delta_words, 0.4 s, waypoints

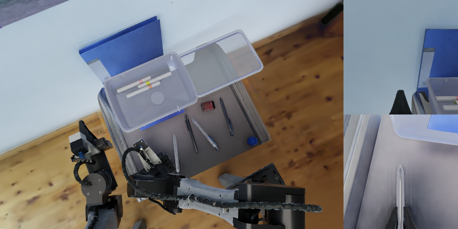R -70 850 9, -31 81 49, 84 0 54, 9. L -246 698 94, -41 1 91, 91 1 41, 0. Camera 864, 0 98 17, 100 0 0

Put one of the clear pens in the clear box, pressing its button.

R down 6 tipnear 1 tipright 1 close 9 L right 0
